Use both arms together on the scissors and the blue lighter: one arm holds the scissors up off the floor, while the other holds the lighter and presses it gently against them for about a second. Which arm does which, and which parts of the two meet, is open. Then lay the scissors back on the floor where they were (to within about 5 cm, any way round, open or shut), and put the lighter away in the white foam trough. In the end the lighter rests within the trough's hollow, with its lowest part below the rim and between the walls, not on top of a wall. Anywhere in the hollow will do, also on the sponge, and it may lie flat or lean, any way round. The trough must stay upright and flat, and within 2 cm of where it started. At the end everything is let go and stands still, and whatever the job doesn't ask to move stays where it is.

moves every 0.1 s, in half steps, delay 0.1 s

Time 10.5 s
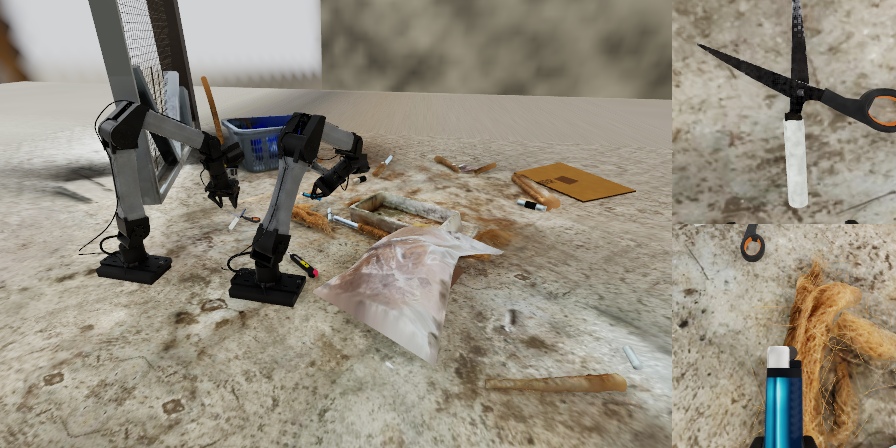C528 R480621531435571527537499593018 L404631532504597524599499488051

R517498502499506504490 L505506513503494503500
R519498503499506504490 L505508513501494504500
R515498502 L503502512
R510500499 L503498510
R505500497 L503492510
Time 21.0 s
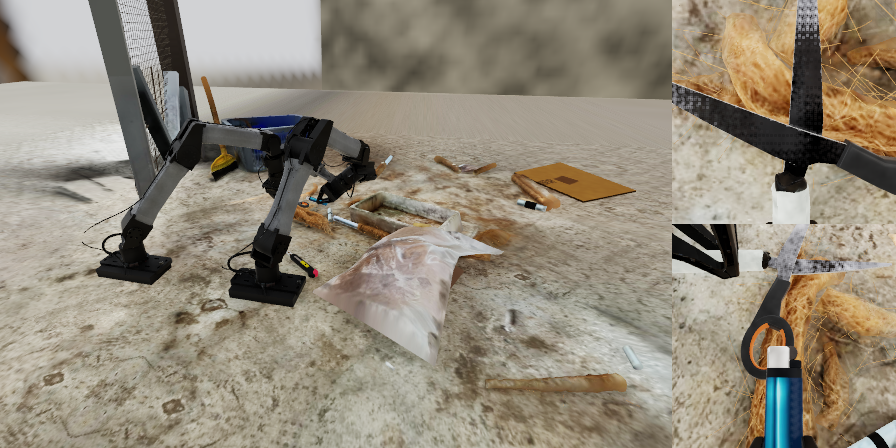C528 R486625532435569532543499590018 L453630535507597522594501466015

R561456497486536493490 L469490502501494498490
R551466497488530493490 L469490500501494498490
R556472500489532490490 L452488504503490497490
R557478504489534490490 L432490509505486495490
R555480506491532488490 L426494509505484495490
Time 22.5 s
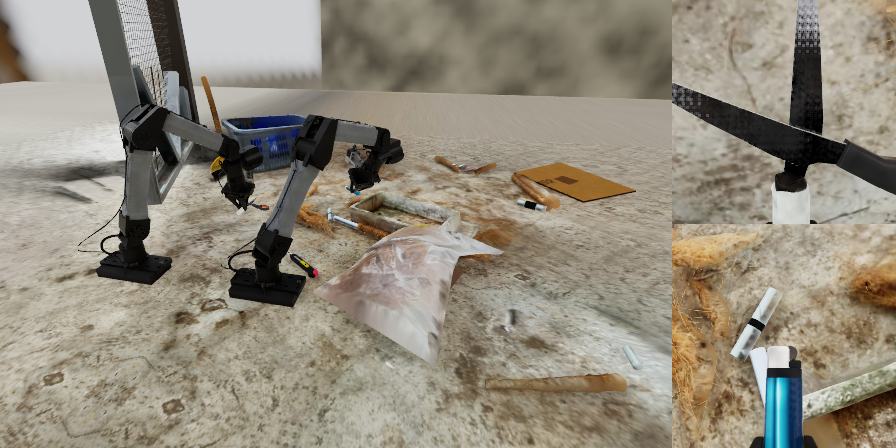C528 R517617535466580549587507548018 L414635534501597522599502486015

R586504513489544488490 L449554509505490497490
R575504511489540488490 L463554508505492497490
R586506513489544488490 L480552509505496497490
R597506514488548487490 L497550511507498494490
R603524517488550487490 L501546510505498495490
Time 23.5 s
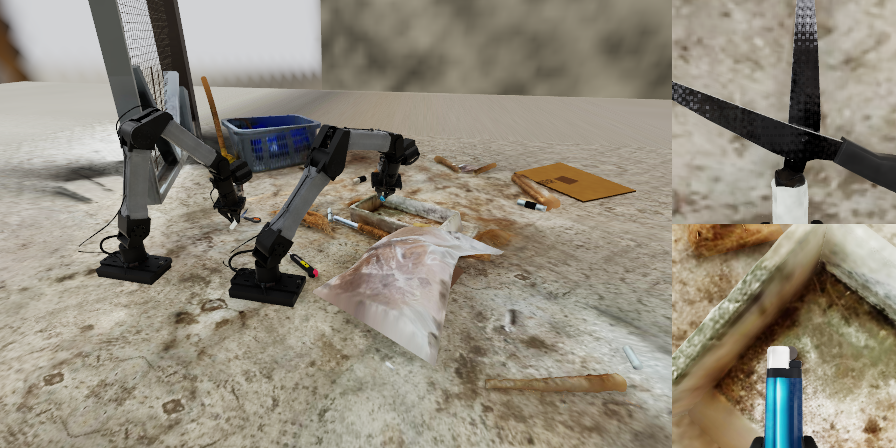C528 R542626538493589546600506503018 L407648535503597526600499492032

R552584511499516488490 L486522493
R543596507499512490490 L486522493
R535568507501508489490 L485522491
R534546510503506487490 L483508492495498505500
R534528512504506484490 L483494490495498505500
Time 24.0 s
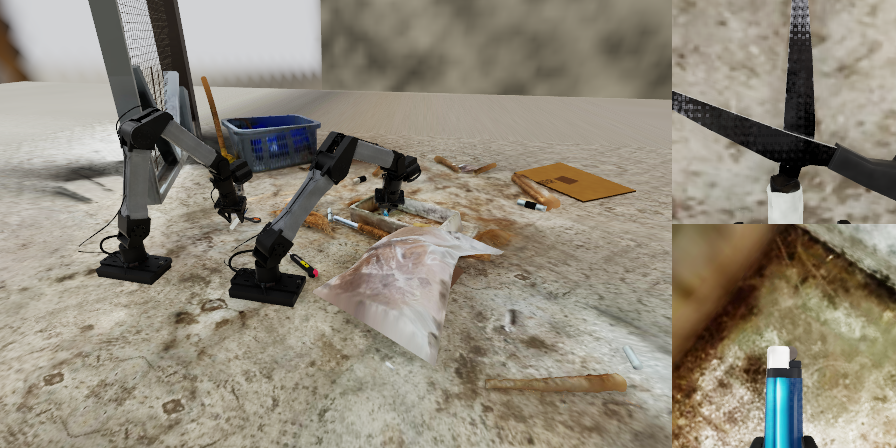C528 R546642538496590544600506497018 L407648536503596526600499492044

R530518511505506486526 L485466491497498505500
R525514508503506489526 L488442495
R522512507502504491521 L492428500
R520510505500504492500 L492432500
R519510503500504492500 L488448495
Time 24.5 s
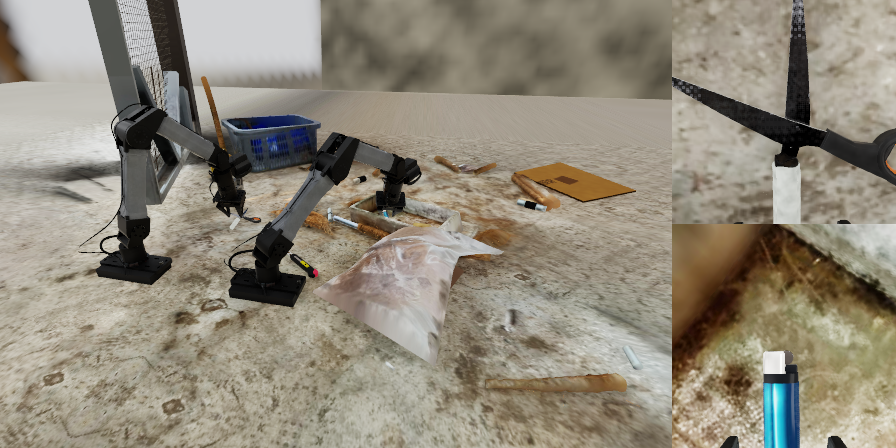C528 R548643539498589546600504496043 L407640536503596526600499492044

R519508503500504492500 L485464491497498505500
R519506503500504492500 L485470491497498505500
R519506503500504492500 L486472495
R519506503500504492500 L489472497
R519506503500504492500 L491472498
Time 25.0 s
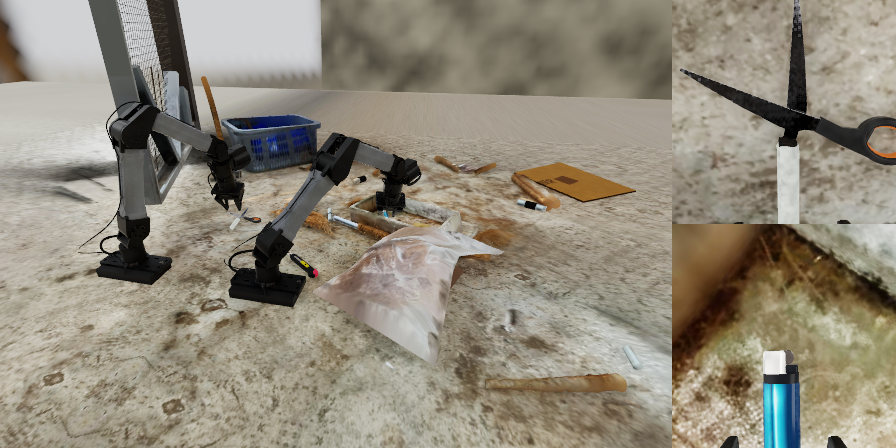C528 R548644539498589546600504496043 L407634535502597525600500492044

R519506503500504492500 L492472500
R517504504500504492500 L492472500
R513504503500504494500 L492478500
R507502502 L492484500
L492488500
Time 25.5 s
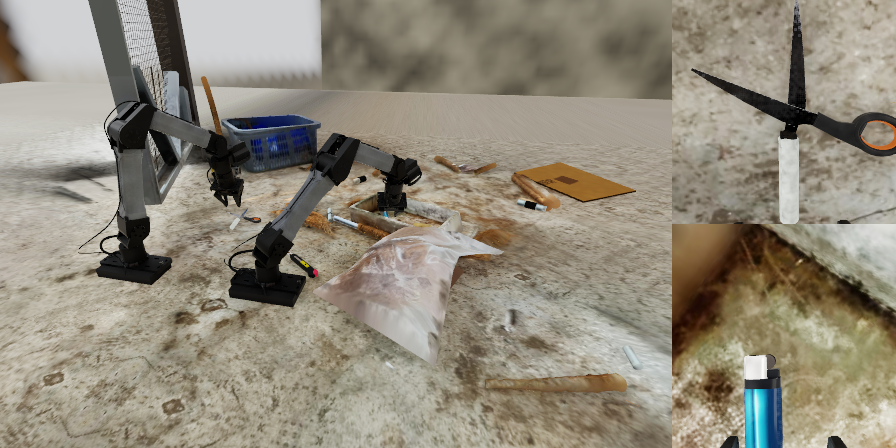C528 R550644539502589546600500495043 L407631535502597524600500492044

L494490502
L495488503
L495488503
L495490503
L495490503
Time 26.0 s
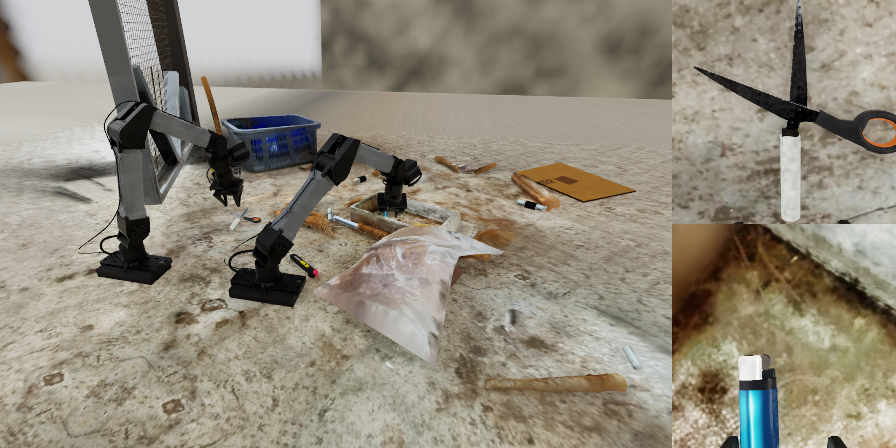C528 R551645539503589546600500494043 L406630535501597524600501492044

L495490503
L495490503
L495490503
L495490503
L495490503
L495494503
L497498503
L497500503
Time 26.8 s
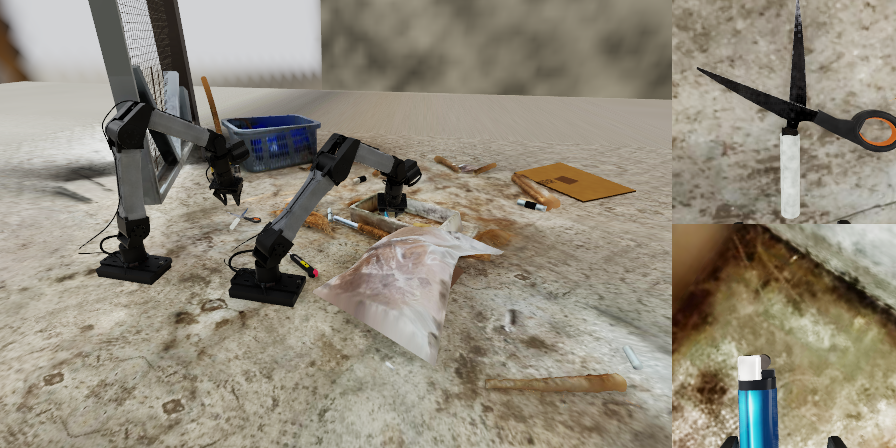C528 R551645539503589545600500494043 L406629535502597525600500492044

L497500503
L497500503
L497500503
L497500503
L497500503
L497500503
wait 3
R500476500
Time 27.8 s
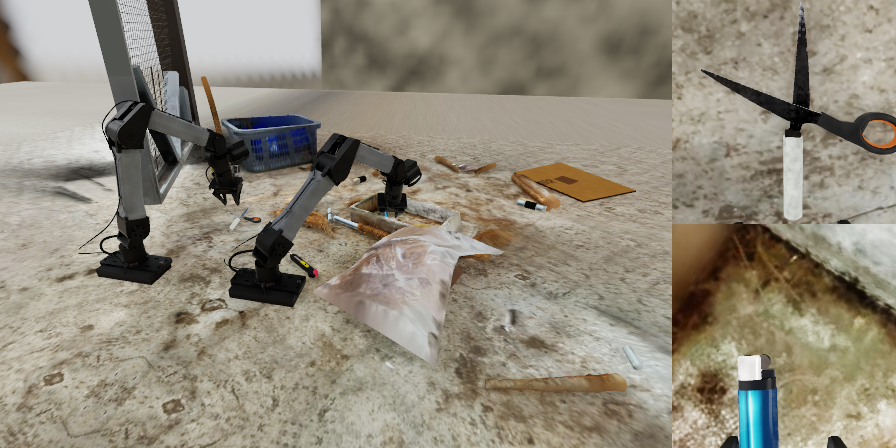C528 R550645539503589545600500494043 L406629535501597525600501492044

R500454500
R497410495
R494368493
R472356472
R450356449
R453398454
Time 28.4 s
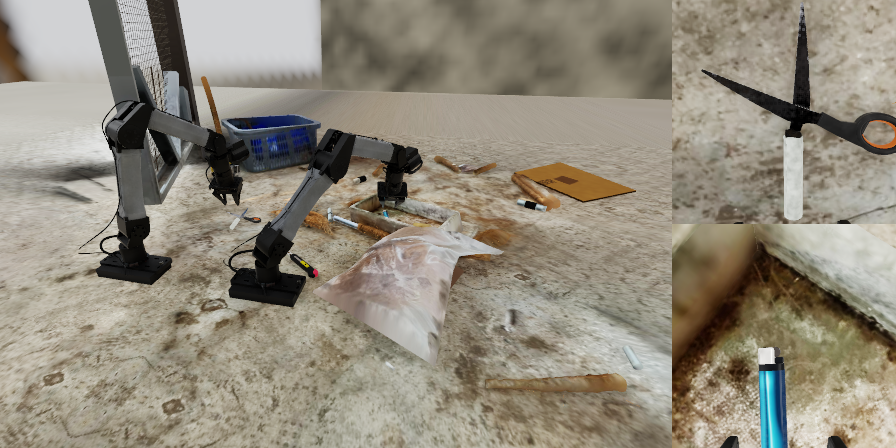C528 R549631538502589545600500494043 L406629535501597525600501492044

R474444470
R492488486
R495512489495500505500
R497510490497500505500
R500506492
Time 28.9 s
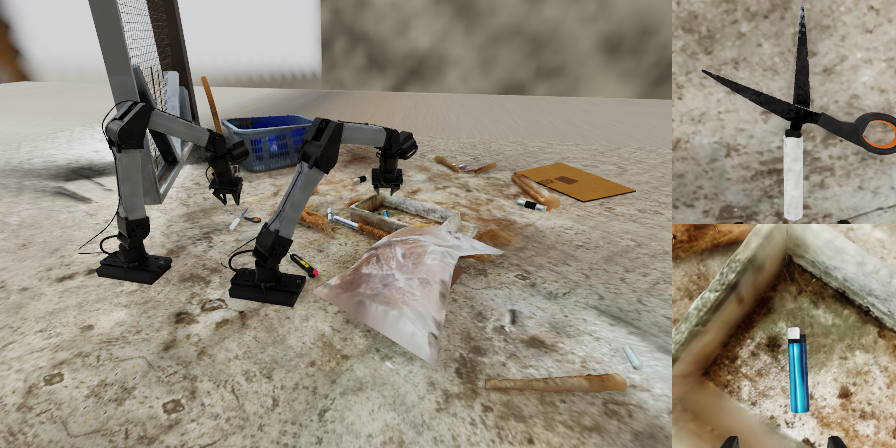C528 R544620534504588546600499494043 L406629535501597525600501492044

R502506493
R500506494
R500506494
R500506494
R500506494
R500506494
R500506494
R499506496
R498504499
R498504501
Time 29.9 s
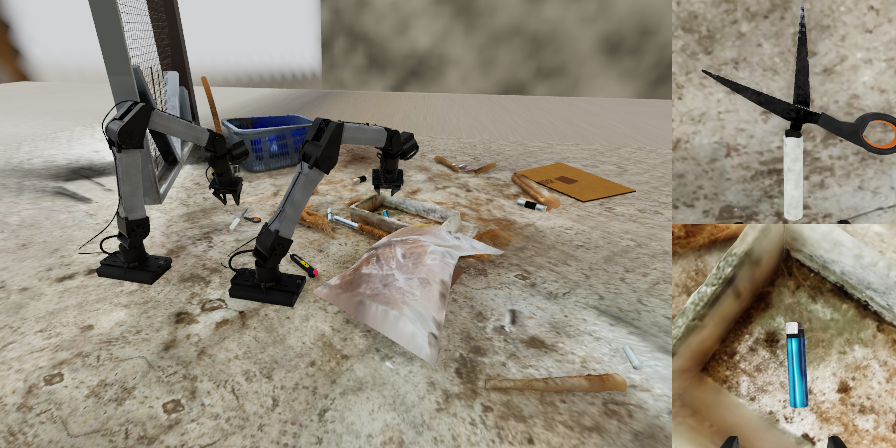C528 R544620533503589546600500494043 L406629535501597525600501492044

R498504501
R498504501
R498504501
R499504502
R499504502
R499504502
hold
R499504502
hold
R499504502
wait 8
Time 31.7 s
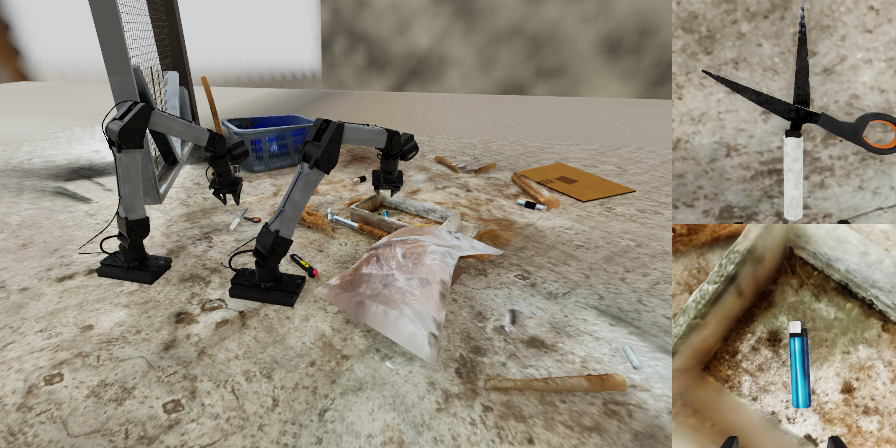C528 R544621533503589546600500494043 L406629535501597525600501492044

done
